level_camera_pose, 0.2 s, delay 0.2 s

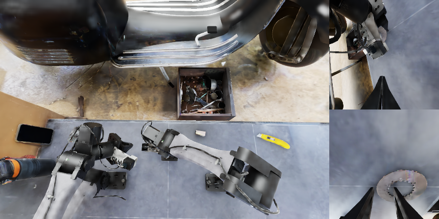R 18 761 46, 3 100 -2, 2 2 100, 41. L -148 682 57, 63 75 21, -32 49 -81, 0. Camera 775, -1 95 30, 100 1 0
R504690262503600498502502600041 L463670264563575521468549419000

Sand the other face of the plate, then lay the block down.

R506679263496600499502501600042 L465670265562575521469549418000
